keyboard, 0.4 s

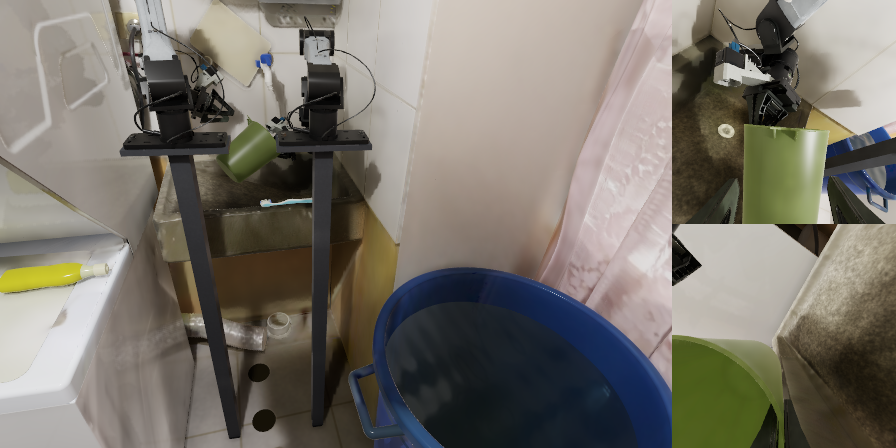R -205 453 1102, -90 26 -34, 6 86 50, 6. L -298 330 1069, 87 43 22, 44 -53 -72, 64. Camera 550, 2 54 84, 100 -4 0

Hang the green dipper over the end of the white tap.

R> x6 L> d1 f9 s4 e2 l2 x1
